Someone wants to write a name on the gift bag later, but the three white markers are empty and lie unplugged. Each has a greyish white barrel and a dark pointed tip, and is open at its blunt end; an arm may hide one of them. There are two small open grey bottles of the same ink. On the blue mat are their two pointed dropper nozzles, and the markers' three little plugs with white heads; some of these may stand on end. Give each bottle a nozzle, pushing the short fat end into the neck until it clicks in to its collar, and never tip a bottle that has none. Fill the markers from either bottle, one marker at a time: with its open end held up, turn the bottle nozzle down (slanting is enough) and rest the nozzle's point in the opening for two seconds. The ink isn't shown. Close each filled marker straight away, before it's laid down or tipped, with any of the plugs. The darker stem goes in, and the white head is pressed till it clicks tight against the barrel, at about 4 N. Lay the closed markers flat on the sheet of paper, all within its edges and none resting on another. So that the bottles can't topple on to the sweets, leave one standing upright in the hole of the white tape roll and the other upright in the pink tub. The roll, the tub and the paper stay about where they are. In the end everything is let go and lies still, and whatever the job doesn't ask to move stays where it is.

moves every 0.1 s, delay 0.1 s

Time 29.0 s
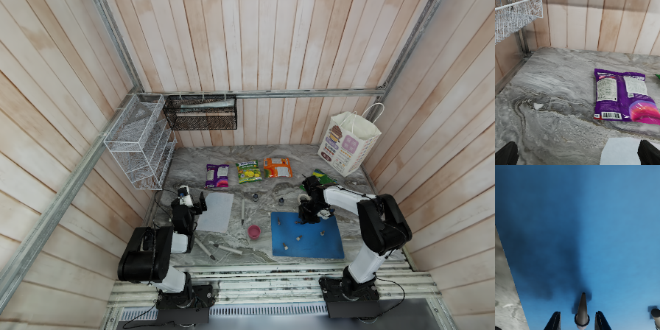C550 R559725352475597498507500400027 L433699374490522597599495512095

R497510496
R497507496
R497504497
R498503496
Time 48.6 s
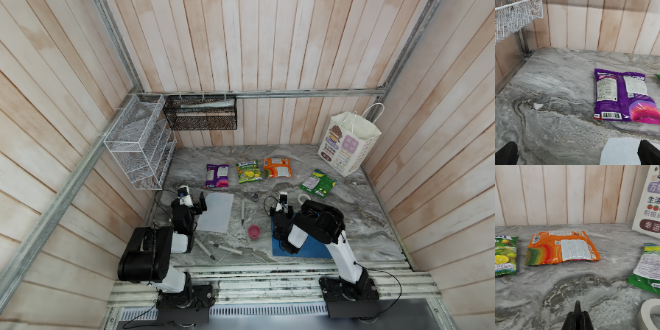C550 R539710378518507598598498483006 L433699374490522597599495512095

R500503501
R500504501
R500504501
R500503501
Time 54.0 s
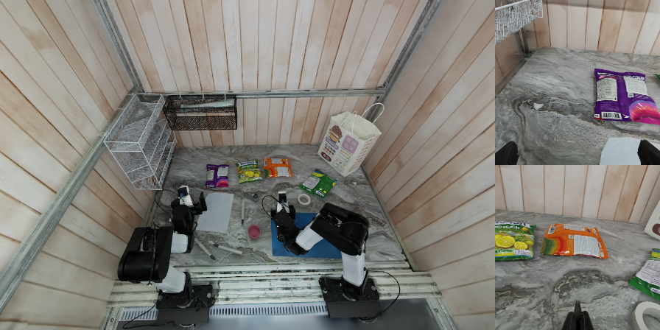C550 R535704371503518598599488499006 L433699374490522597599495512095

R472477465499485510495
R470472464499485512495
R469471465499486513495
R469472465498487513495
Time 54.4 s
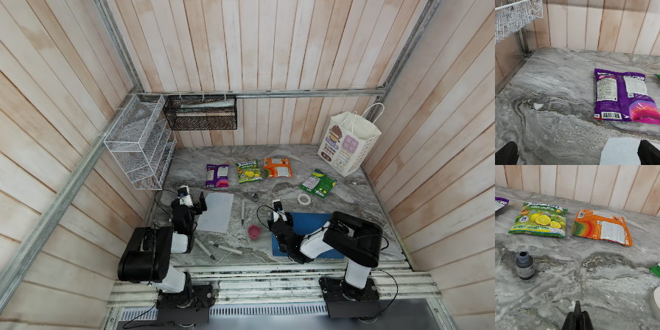C550 R527705359487527595598487517006 L433699374490522597599495512095

R469473465497487512495
R469475465496488511495
R470474468496489511495
R475473478498492512495
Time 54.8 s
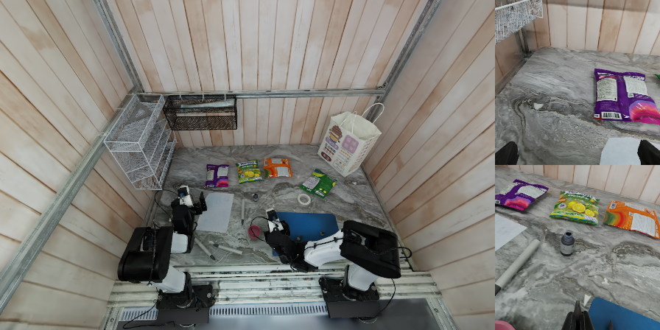C550 R519706346474536589593486533006 L433699374490522597599495512095

R475470483499494513495
R476467486499495514495
R474464486500495515495
R475462489500496516495
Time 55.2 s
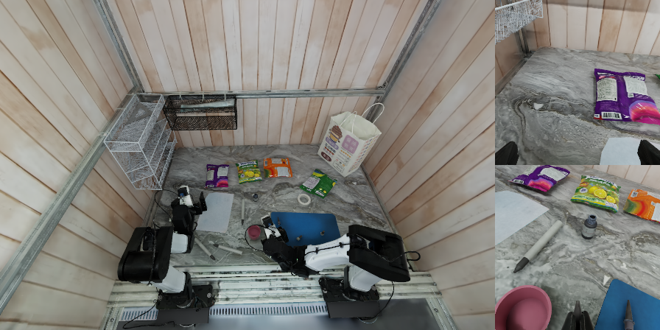C550 R516707340469542585591485540006 L433699374490522597599495512095

R477463492501497517495
R479464494501498516495
R479464495502499517495
R478462495502499517495
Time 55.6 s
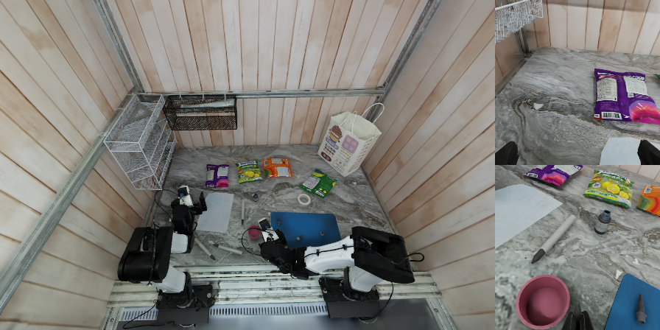C550 R513708336466546582588486544006 L433699374490522597599495512095

R478461495502499518495
R478461495502498517495
R480461498503499518495
R482461500503500518495
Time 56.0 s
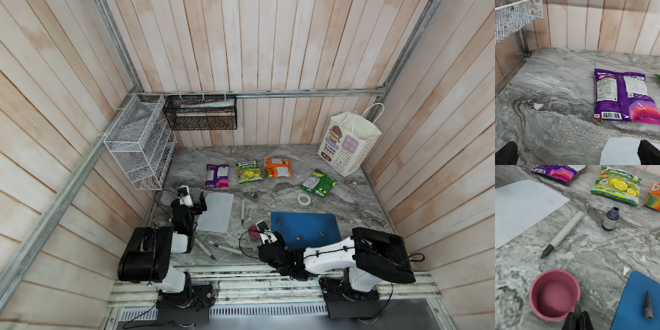C550 R512708334465548580587486547006 L433699374490522597599495512095

R483460502504501518495
R483460503504501518495
R482459503504501519495
R482459503504501519495
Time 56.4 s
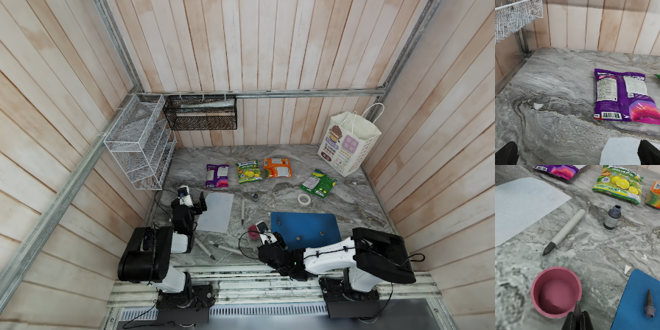C550 R511707334464548580587487547006 L433699374490522597599495512095

R484463503504501517495
R488473503503501514495
R493485502503501509495
R497492502502501505495
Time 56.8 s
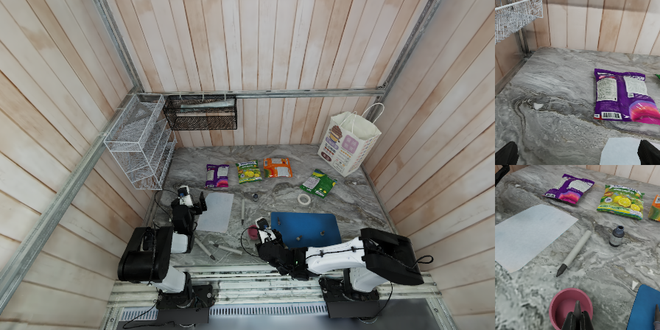C550 R508699334459541581588497547006 L433699374490522597599495512095

R499496501
hold
hold
R502502500
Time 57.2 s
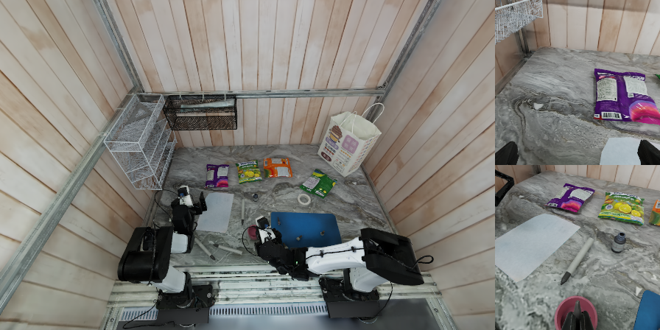C550 R507697335458538582589500546006 L433699374490522597599495512095

R502503500
R502503500
R502503500
R502503500
R502503500
R502503500
R502503500
R501503500
R501502500
hold
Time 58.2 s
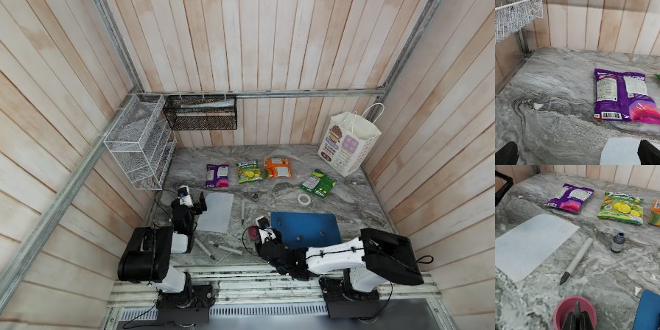C550 R507697335458539582589499546006 L433699374490522597599495512095

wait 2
R493495506505500502495
R486489513511500505495
R483487517516500508495
R484487519518500509495
R490492516518501511495
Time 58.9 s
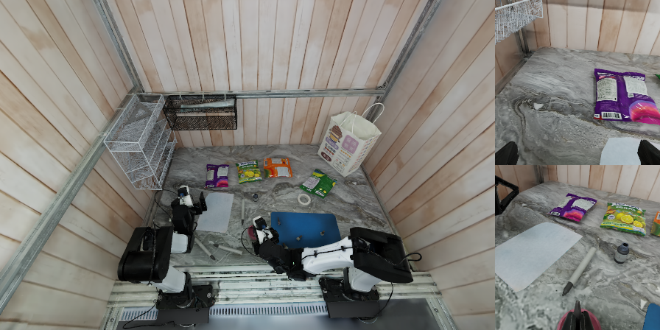C550 R503698338456529585588496547006 L433699374490522597599495512095

R494496513517501512495
R497503508512500511495
R499505505508500509495
R498503504505500509495
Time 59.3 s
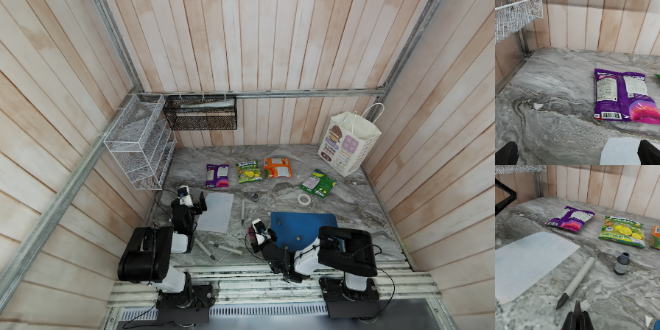C550 R503703340455518588588494546006 L433699374490522597599495512095

R497505502504500508495
R498510502503500506495
R499511501502500505495
R500509501501500504495
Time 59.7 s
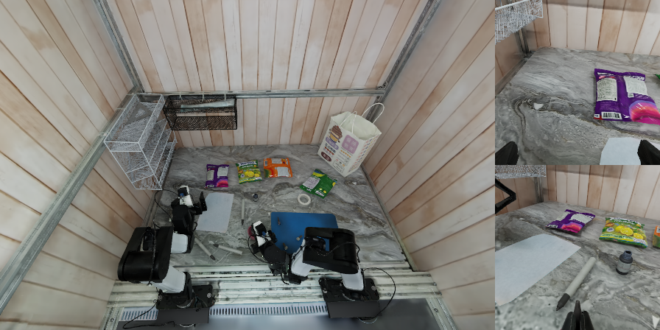C550 R503707340455514588588496546006 L433699374490522597599495512095

R500506501501500504495
R500503501501500504495
R500506501
R500507501
